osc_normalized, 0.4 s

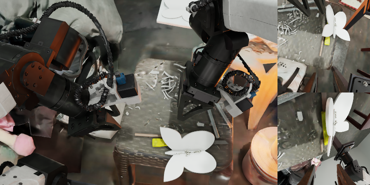R 207 -16 92, -41 37 -83, -91 -11 40, 37. L 147 115 124, 14 -52 -84, -96 -27 1, 27. Camera -59 -22 582, 51 19 -84, 20 -98 -10

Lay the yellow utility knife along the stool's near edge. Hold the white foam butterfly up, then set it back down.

[0.058, -0.073, 0.139, 0.060, -0.116, -0.077, 0.19, 0.000, 0.000, 0.000, 0.000, 0.000, 0.000, 0.42]
